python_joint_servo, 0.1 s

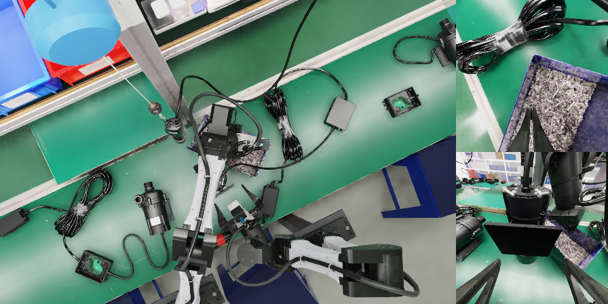R joints 64 80 16 33 54 22, 246 -31 106, 95 12 -30, 14 -99 5, 91. L joints -36 141 124 -59 26 83, 388 -142 60, -8 -47 -88, -86 48 -19, 2. Camera 286 -40 1087, 9 -4 -100, -43 -90 0
right.servo_j([1.124, 1.388, 0.277, 0.572, 0.939, 0.388])
right.gripper.move(0.091)
left.servo_j([-0.632, 2.459, 2.159, -1.035, 0.454, 1.444])
left.gripper.move(0.002)

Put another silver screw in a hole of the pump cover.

right.servo_j([1.146, 1.414, 0.334, 0.527, 0.982, 0.449])
right.gripper.move(0.092)
left.servo_j([-0.614, 2.305, 2.174, -1.065, 0.264, 1.452])
left.gripper.move(0.000)
